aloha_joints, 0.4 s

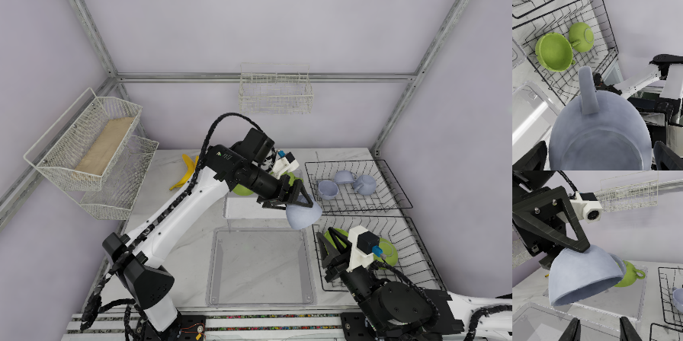R joints 87 33 31 -4 63 13, 160 -115 301, 92 39 -4, 38 -91 -14, 33. L joints -39 102 112 -67 47 -27, 234 -53 314, -19 -80 -57, -38 -48 79, 83. Camera -55 59 796, 64 -1 -76, -1 -100 1
[-0.688, 1.775, 1.947, -1.166, 0.827, -0.473, 0.90, 1.511, 0.581, 0.549, -0.064, 1.108, 0.230, 0.35]

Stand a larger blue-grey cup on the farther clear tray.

[-0.675, 1.887, 2.116, -1.347, 0.586, -0.113, 0.46, 1.272, 0.717, 0.675, -0.601, 0.990, 0.838, 0.36]
